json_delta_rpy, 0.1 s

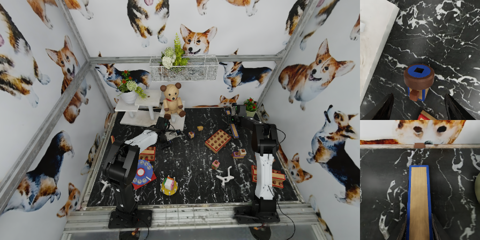R 627 -331 17, 72 1 -70, 2 -100 0, 31. L 407 146 69, 42 -16 -89, -87 -35 -35, 67. Camera -130 71 884, 65 -2 -76, -3 -100 0

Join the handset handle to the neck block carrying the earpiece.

{"right": {"grip": 0.00}}
